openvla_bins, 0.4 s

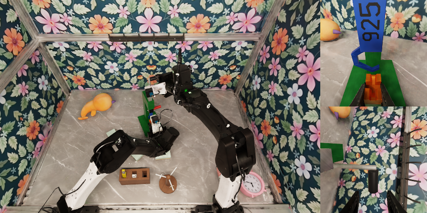R -8 -123 834, -56 -36 74, -15 -84 -52, 40. L -43 96 999, -36 -57 73, 93 -29 23, 22. Camera 885, -1 -64 -77

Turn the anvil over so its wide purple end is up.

128 128 128 128 128 128 109 127 129 127 126 128 128 37
